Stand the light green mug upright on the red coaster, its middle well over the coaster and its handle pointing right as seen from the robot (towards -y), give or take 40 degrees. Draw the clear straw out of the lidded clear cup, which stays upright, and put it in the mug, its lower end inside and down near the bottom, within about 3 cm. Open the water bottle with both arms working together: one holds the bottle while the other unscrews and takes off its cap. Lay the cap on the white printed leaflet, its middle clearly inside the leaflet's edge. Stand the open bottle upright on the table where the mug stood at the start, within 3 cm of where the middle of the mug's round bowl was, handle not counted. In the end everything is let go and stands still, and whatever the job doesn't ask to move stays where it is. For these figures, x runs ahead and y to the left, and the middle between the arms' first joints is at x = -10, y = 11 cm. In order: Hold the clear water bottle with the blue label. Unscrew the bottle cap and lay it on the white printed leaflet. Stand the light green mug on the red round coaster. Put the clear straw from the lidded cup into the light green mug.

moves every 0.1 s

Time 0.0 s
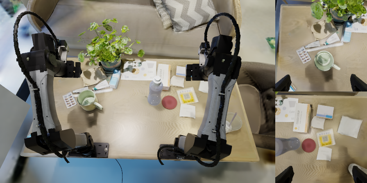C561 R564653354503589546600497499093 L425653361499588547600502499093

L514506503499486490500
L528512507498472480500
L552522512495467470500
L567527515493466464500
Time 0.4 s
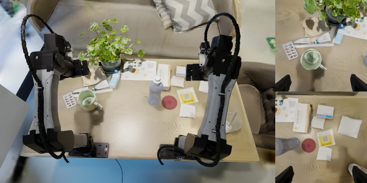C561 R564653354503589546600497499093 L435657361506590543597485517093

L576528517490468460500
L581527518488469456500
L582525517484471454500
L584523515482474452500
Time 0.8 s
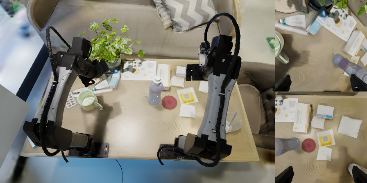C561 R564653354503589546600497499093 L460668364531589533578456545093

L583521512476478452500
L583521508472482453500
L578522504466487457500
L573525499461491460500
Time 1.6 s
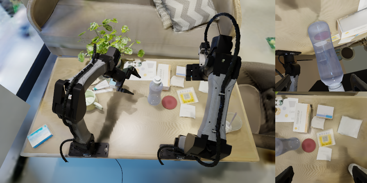C561 R564653354503589546600497499093 L499691363576562482539479590093

L534507504464505487500
L528506511473505490500
L517500504483503493500
L509494497489502495500
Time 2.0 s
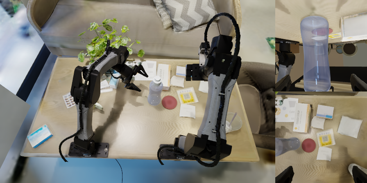C561 R564653354503589546600497499093 L507696369579552466542496591093

L503492489491501497500
L503491490493501497500
L503492492494501497500
L503493493494501497500
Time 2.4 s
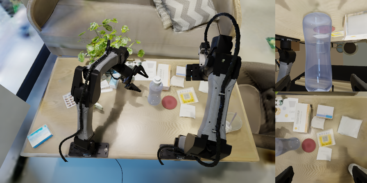C561 R564653354503589546600497499093 L508695367579549464542498591093

L502494494495501498500
L501498496496500499500
L501502497
L500503499
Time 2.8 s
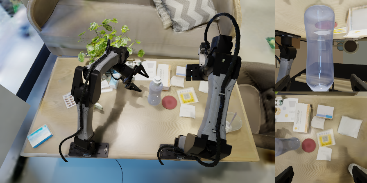C561 R564653354503589546600497499093 L508693366580547463542500591093

L500504499
L499504499
L499502499
L514508504503498499500
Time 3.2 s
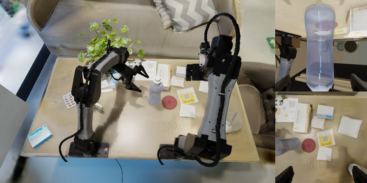C561 R564653354503589546600497499093 L508694366580547462542501591093

L528513508507496498500
L537517500506497498500
L539512495506498498500
L533504493505498498500
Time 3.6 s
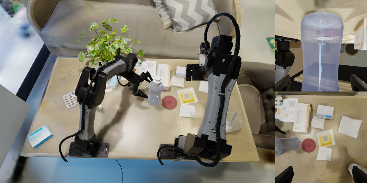C561 R564653354503589546600497499093 L518703361579547460543504590093

L527499493505498498500
L519494496505498498500
L513491498504499498500
L508488503505498498494
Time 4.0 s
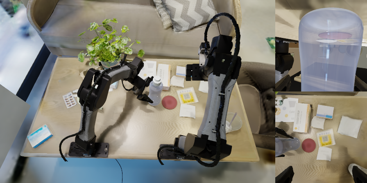C561 R564653354503589546600497499093 L524706356578547459544506590092

L504487505505498498494
L502487505506498498500
L502486505506499498500
L501486505506499498500
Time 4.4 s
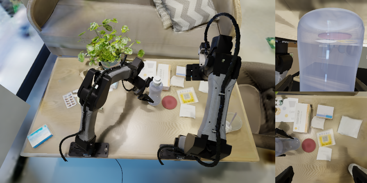C561 R564653354503589546600497499093 L524707356579547459543506590088

L501486505506499498500
L501487505506499499460
L501492504504499499460
L500499502502499501460
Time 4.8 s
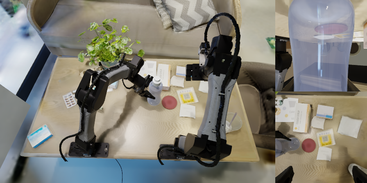C561 R564653354503589546600497499093 L524703357580547462542501591063

L500503501500500501460
L500503500500500501460
L500501500500500500460
hold
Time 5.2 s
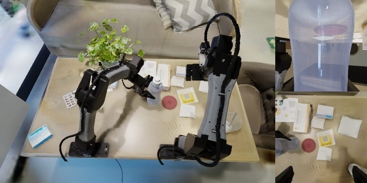C561 R564653354503589546600497499093 L524703358580548463542501591063

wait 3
R485502492497514510500 L498494504503498502490
R469504483493529519500 L497487508507496505490
R447503477492534525491 L483488499510493508490
R434501471491535527491 L470490490512491511490
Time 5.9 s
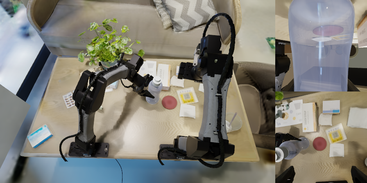C561 R552654352496590543598513482087 L522701357578553468539498592063

R429501468491535527490 L455494476511489513490
R429502467489535527494 L447498471511488514490
R430507465486535524491 L443500471511487513490
R431509463483533522494 L443501472512487512490
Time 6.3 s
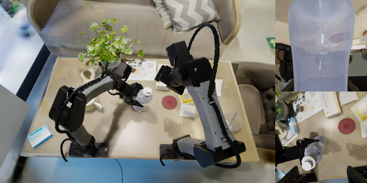C561 R525654343480591537585535460075 L505700344573565481530493595063

R435511462482529517500 L453499478511489509490
R438512463481526514500 L463498482510491506490
R451516473483521507500 L478500493506494504490
R462516481485517502500 L487503499503496503490
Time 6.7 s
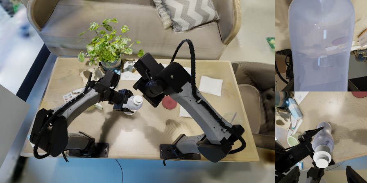C561 R504658331473593524572536441074 L494698337572569494524484596063

R481510493491513500500 L494504504500497503490
R492503498496509500500 L495505504500498502490
R500497500500506501500 L496504504
R501496500501503501500 L496503503
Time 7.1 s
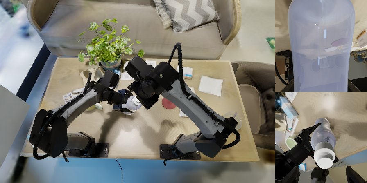C561 R500661330475595520567532433074 L494698338571570495523484596063

R501496500 L497503503
R501496499 L499502502
R502496499 L499502501
R502496499
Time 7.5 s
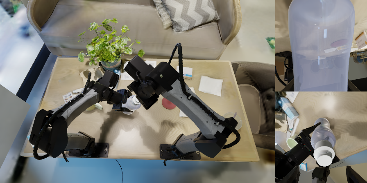C561 R500660330475594521566533432074 L493699338571571496522484596063

R502497500
R502499499
R502500499
R502501499
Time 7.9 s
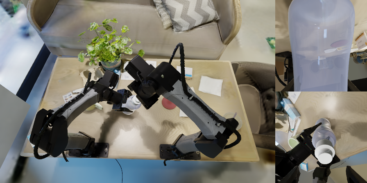C561 R500659330474594522566534432074 L493699339571571495522484596063

R501501499
hold
hold
hold
R492510505502499502500
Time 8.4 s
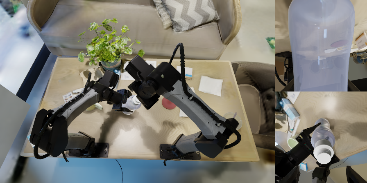C561 R500659330475594522566533432074 L493699339571571495522484596063

R485519509505499505500
R486531509503499503500
R488535508501499501500
R491528507501500500500
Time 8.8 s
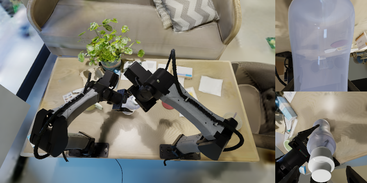C561 R499669331475594521567533433074 L493699339571571495522484596063

R494522505500500500500
R496513504501500500493
R497507503501500501493
R498504502501500501486
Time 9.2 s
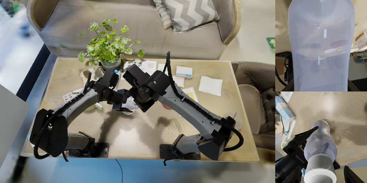C561 R498672332475594521567533433065 L493699339571571495522484596063

R498504501500500500486
R499504501500500500486
R499504501500500500486
R499505501500500500486
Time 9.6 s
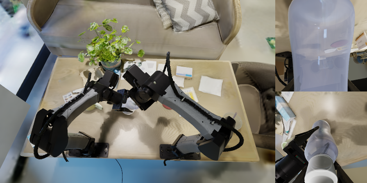C561 R497672332475594522567534433044 L493699338570571495522484596063

R500503501500500500486
R501503499499500499486
R501502499499500499486 L501498500
R501502499499500499493 L501498500
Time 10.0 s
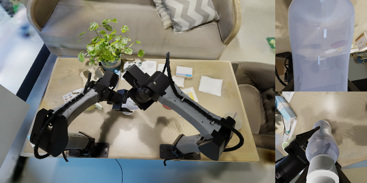C561 R497673332474594522566534433041 L493699338570571495522484596063

R501502499499500499493 L501498500
R501502499499500499493 L501498500
R501502499 L501498500
R501502499 L501498500
R501502499 L501498500
R501502499 L501498500
R501502499 L501498500
R501502499 L501498500
R501501499
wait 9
L501498500
L501498500
L501498501
hold
L501498501
L501498501
L501498500
hold
R500500500507478495490
R500500500513455490490
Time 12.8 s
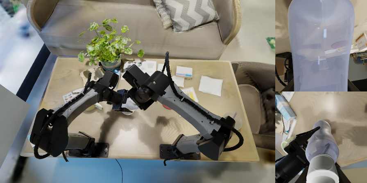C561 R497673332475594522571534439041 L493699338570571495522485596063

R500500500519435485490
R500500500522423483490
R500500499523418481490
R500501499524415481490
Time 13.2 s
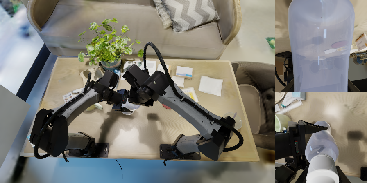C561 R497672333475594523597525503041 L493699338570571495521485597063

R500500499524414481490
R500500499524414481490
R501500498524413480490
R502500497523413480490
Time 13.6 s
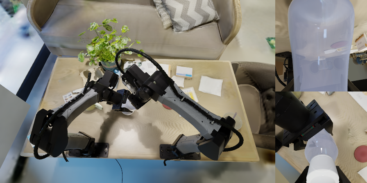C561 R497672333475594523566499575041 L492699339570571496521485597063

R503497496520426483490
R505495495516438485490
R504494495511457490490 L502498500
R504491494507471493490 L502499500
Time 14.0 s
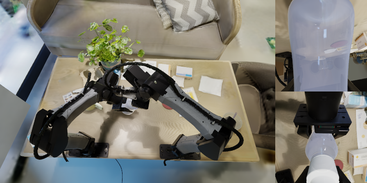C561 R498671333475594524515479597041 L493699339571571496522484596063

R504490495504483496490
R503489496503490499490 L499502501
R502491496502495500490 L497504501
R502493496501497500490 L497505501499499503490
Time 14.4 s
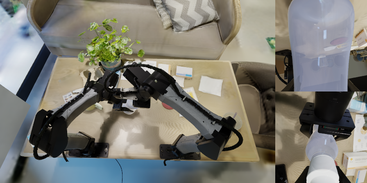C561 R498669333475594523504477597041 L494697339572569495522483596063

R502493496 L497506500499499503490
R501494497 L497506500498499503490
R501494497 L497506500499499503490
R501494497 L497506500499499503490
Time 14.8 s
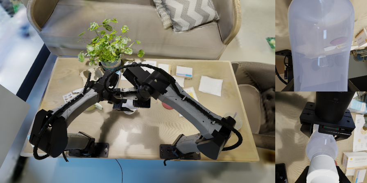C561 R498669332476594523503477597041 L494697339572569495523483596063

R501494497 L497506500499499503490
R501495497 L497506500498499503490
R500496498 L498505499
R499496500501500503490 L499503498
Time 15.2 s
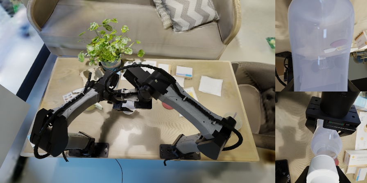C561 R500669330479595521502479598041 L493699339571571496522484596063

R495495503503500504490 L499501498
R494495504503500505490 L499501498
R493497505502500504490
R494499504502500503490
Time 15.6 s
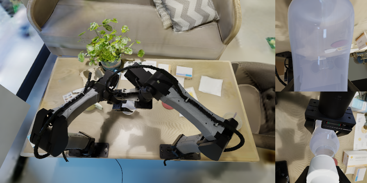C561 R499668331476594523503477597040 L493699339570571495522485596062

R495500503
R497501502
R499502500
R500502499
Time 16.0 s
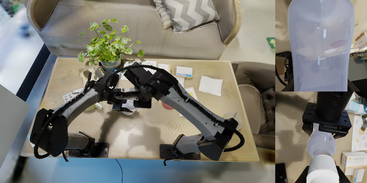C561 R498667332474593524503475597040 L493699338570571495522485596062

R501503499
R501503499
R501502499
hold
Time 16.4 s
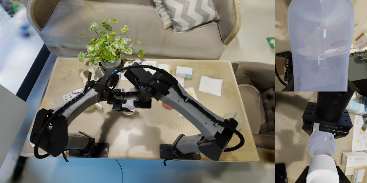C561 R498668332475594524503476597040 L493699338570571495522485596062

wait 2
R505492508499494498490
R511483516498488497490
R512479544502489498490 L486491491495494499490
R512481566505491499490 L472483483490488498490
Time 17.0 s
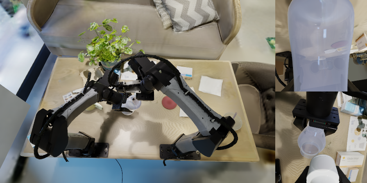C561 R501663341474594524498475597040 L491698338570571496519486597062

R511501577505493497490 L458468484492481495490
R510517580504494495490 L453461485494478492490
R507533576503493494490 L451460488496476490490
R504538575503494495490 L452461491496475489490
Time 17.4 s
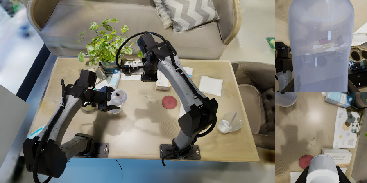C561 R507671365480595523495476597040 L474686339573566517489487599062

R502543571503494495490 L453460494498475489490
R501546570503494495490 L454460494500475489490
R502550567503495494490 L452464494502474489490
R504553566503496493490 L450467493504474489490
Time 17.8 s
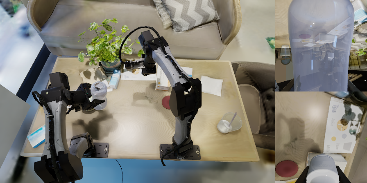C561 R508688385485597520489479597040 L454674342567560544453489587062

R505555564503497492490 L446473494505472491490
R506557564503497492490 L443477495507472492490
R503556553503497493490 L437487496508470495490
R502554543503498494490 L430494498509469496490
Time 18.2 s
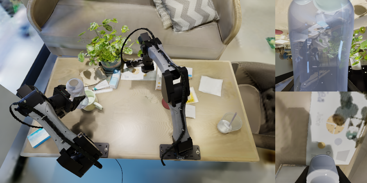C561 R508709401490598519485480597040 L430668342546554571421488560062

R504546522501499495490 L427507496509469498490
R506537510500499496490 L425516495509469499490
R507527502499500497490 L437531493507472498490
R509525497497500496490 L448540492505474495490
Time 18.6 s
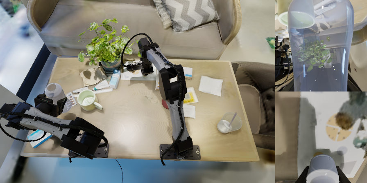C561 R509719404492598518484481597040 L407676339519550584404491528062

R508519498498500496490 L471541493504480492490
R508515499498500497490 L486538494503485489490
R508513499498501497490 L495522498503492493490
R508511499498501497490 L498508501503496497490
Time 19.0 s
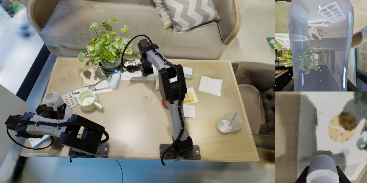C561 R509720404492598518484480597040 L403688337511550586401502512062

R507510498498501497490 L498499502504499500490
R507510498497501497490 L501498502504500500490
R506509498497500497490 L503499502503500499490
R505507498498500498490 L503499502503500499490
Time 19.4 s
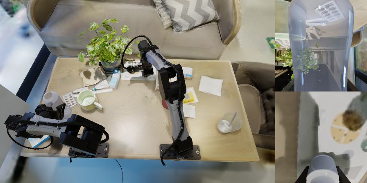C561 R509723404494598517483482597040 L402688337510549587401501511062

R504502500 L503500501
R502498501 L503499501
R501497500
R500497500
